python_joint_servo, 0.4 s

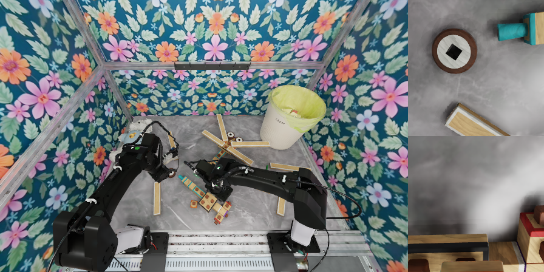R joints 60 108 84 -65 0 100, 177 -2 85, -1 0 -100, -64 -77 1, 30. L joints -8 78 60 -59 7 38, 265 251 136, 21 -14 -97, -72 -69 -5, 58. Camera -46 62 799, 62 0 -78, 0 -100 0
right.servo_j([1.051, 1.882, 1.461, -1.130, 0.006, 1.747])
right.gripper.move(0.030)
left.servo_j([-0.132, 1.356, 1.054, -1.036, 0.126, 0.661])
left.gripper.move(0.058)

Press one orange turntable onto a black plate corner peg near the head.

right.servo_j([1.062, 1.882, 1.449, -1.087, -0.005, 1.757])
right.gripper.move(0.000)
left.servo_j([-0.134, 1.354, 1.050, -1.036, 0.124, 0.660])
left.gripper.move(0.059)
